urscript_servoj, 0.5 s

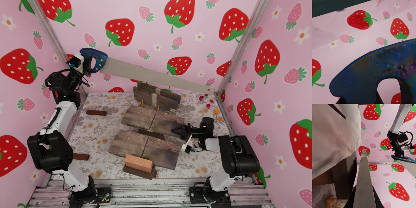R joints 3 95 29 51 -85 -103, 277 -127 177, 6 100 0, 1 0 100, 19. L joints 9 99 89 43 35 16, 497 296 518, 78 -44 45, -18 -84 -52, 27. Camera -122 -29 871, 66 0 -75, 0 -100 0
servoj([0.0457, 1.6493, 0.5070, 0.8901, -1.4755, -1.7993]) # right
rq_move(205) # right
servoj([0.1591, 1.7315, 1.5580, 0.7493, 0.6094, 0.2734]) # left
rq_move(183) # left

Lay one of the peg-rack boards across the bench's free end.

servoj([0.0572, 1.7625, 0.4622, 1.0139, -1.4876, -1.8222]) # right
rq_move(255) # right
rq_move(255) # left
